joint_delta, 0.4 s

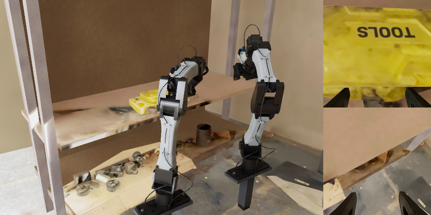R joints -35 63 93 -76 -9 -9, 217 -343 557, 65 -27 -71, -39 -92 1, 59. L joints -53 101 107 -68 -37 -47, 327 -44 481, 71 6 -70, 7 -100 -1, 75. Camera -717 660 932, 80 -48 -37, -51 -86 0

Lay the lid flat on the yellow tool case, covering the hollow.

R500500500500500500501 L470411456489484532505
